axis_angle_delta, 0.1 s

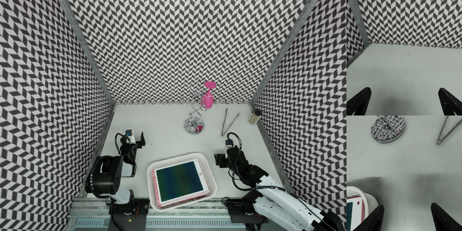R 241 -197 108, 70 18 -69, 10 -98 -16, 65. L 375 317 122, 98 6 -17, 6 -100 2, 92. Camera -108 69 910, 63 1 -78, 0 -100 -1

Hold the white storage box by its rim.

right position: -3.9 1.2 -0.1; rotation: -0.01 0.97 0.25 10.4; gripper: 5.8
